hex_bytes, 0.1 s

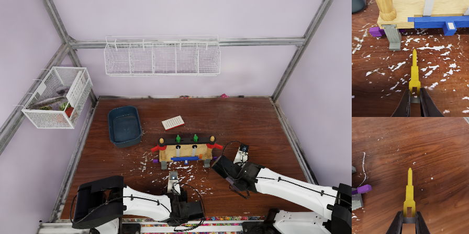R 265 782 354, 28 72 63, 94 -6 -35, 15. L -10 836 287, -3 62 79, 100 0 4, 15. Camera 886, 0 78 63, 100 0 0

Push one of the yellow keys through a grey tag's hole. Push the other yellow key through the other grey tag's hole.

7FA7FD8007FF809801FFF82D838841800800800FFF
